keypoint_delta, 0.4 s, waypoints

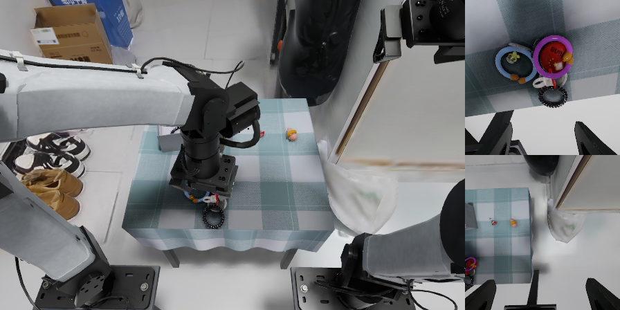R 269 250 375, 2 89 45, 100 -1 -3, 92. L -54 486 272, -2 100 -2, 97 2 -23, 65. Camera 571, 0 80 60, 100 0 0

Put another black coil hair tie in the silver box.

R500500500 L507543481508500504498502501
